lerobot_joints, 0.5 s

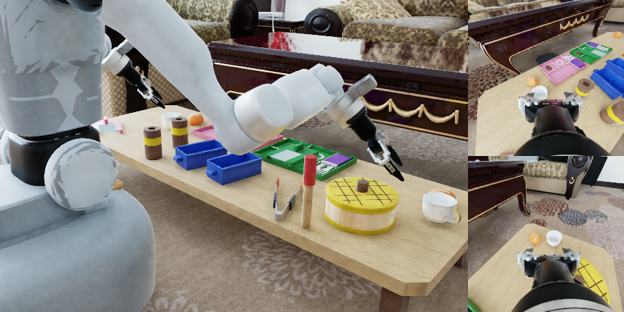R joints -21 61 2 68 83 -11 79, 602 -521 288, 29 -64 -71, -91 -41 1, 99. L joints 142 19 -78 -87 -77 6 11, 584 342 305, 60 -36 -72, -58 -81 -7, 98. Camera -434 -880 733, 70 61 -37, 66 -75 1
{"right_j1.pos": -21.0, "right_j2.pos": 61.1, "right_j3.pos": 2.1, "right_j4.pos": 68.1, "right_j5.pos": 82.7, "right_j6.pos": -10.6, "right_j7.pos": 79.0, "right_grip.pos": 98, "left_j1.pos": 141.7, "left_j2.pos": 19.0, "left_j3.pos": -78.0, "left_j4.pos": -86.6, "left_j5.pos": -76.7, "left_j6.pos": 5.7, "left_j7.pos": 11.2, "left_grip.pos": 97}

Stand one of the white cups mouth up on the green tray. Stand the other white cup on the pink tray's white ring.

{"right_j1.pos": -18.9, "right_j2.pos": 63.7, "right_j3.pos": 7.2, "right_j4.pos": 61.3, "right_j5.pos": 78.5, "right_j6.pos": -8.1, "right_j7.pos": 80.6, "right_grip.pos": 98, "left_j1.pos": 144.8, "left_j2.pos": 17.7, "left_j3.pos": -79.0, "left_j4.pos": -82.9, "left_j5.pos": -84.5, "left_j6.pos": 4.3, "left_j7.pos": 10.3, "left_grip.pos": 98}
